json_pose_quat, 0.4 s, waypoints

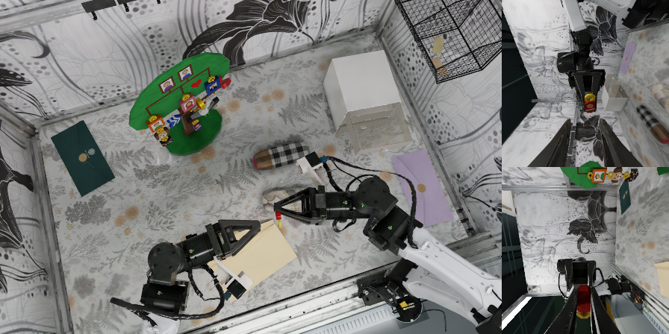R 239 -37 311, 29 96 -5, -4 -4 -100, 19. L 215 32 321, 7 -100 -1, -2 1 -100, 38. Camera 116 69 1112, 27 -9 -96, -31 -95 0
{"right": {"position": [0.239, -0.037, 0.311], "rotation": [0.682, -0.717, 0.116, -0.092], "gripper": 0.019}, "left": {"position": [0.215, 0.032, 0.321], "rotation": [0.019, -0.032, 0.711, -0.703], "gripper": 0.038}}

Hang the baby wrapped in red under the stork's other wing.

{"right": {"position": [0.236, -0.032, 0.319], "rotation": [0.693, -0.707, 0.107, -0.092], "gripper": 0.000}, "left": {"position": [0.215, 0.032, 0.320], "rotation": [0.020, -0.032, 0.710, -0.703]}}
